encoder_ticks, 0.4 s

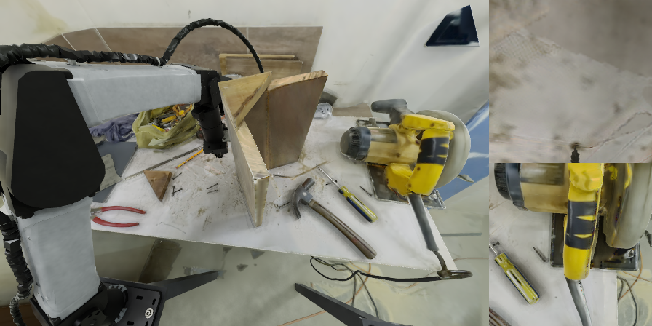R joints -13 78 98 -83 -7 -12, 279 -356 314, 46 1 -89, 0 -100 -1, 93. L joints -22 131 105 -67 0 55, 400 150 39, -3 1 -100, -97 -23 2, 2. Camera 112 12 457, 53 11 -84, 11 -99 -6
1897,2933,3163,1098,1972,1916,93,1797,3534,3247,1291,2045,2671,2

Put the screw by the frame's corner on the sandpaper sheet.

1897,2933,3163,1098,1972,1916,93,1803,3503,3269,1249,2047,2679,0
